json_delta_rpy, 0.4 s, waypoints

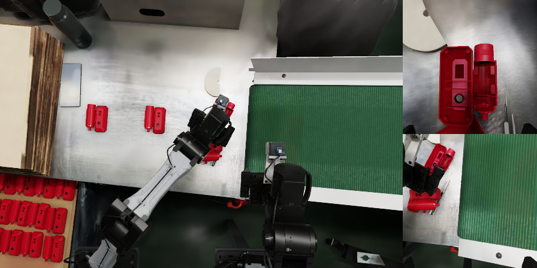R 287 -243 305, 48 -1 -88, 0 -100 0, 94. L 453 -124 71, 46 -25 -85, -46 -89 1, 91. Camera 286 -92 1083, 12 1 -99, 0 -100 -1

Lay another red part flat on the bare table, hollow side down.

{"right": {"position": {"x": 0.6, "y": 0.3, "z": -0.1}, "rotation": {"roll": 0.4, "pitch": 0.6, "yaw": -0.2}, "grip": 1.00}, "left": {"position": {"x": 14.0, "y": -7.9, "z": -36.0}, "rotation": {"roll": 1.3, "pitch": 0.0, "yaw": -0.1}, "grip": 0.95}}
